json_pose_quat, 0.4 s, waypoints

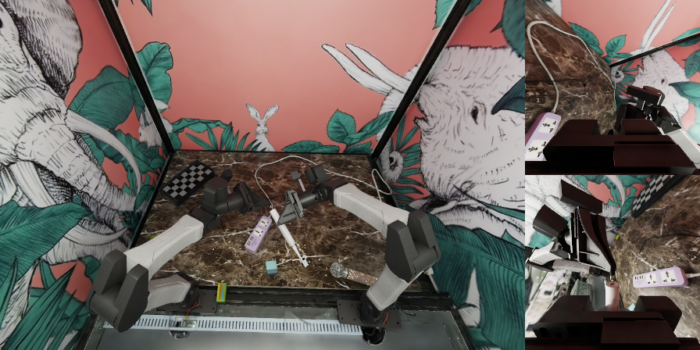R 223 1 187, -26 89 -37, 53 -18 -83, 21. L 277 57 216, 56 -78 -27, -12 -41 90, 6. Camera -134 48 852, 65 4 -76, 7 -100 1
{"right": {"position": [0.223, 0.001, 0.187], "rotation": [0.560, -0.768, -0.307, -0.053], "gripper": 0.021}, "left": {"position": [0.277, 0.057, 0.216], "rotation": [0.533, 0.790, 0.112, 0.282], "gripper": 0.006}}

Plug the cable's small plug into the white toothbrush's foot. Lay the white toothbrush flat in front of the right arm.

{"right": {"position": [0.223, 0.001, 0.186], "rotation": [0.560, -0.768, -0.306, -0.053], "gripper": 0.000}, "left": {"position": [0.274, 0.054, 0.214], "rotation": [0.533, 0.790, 0.113, 0.282], "gripper": 0.000}}
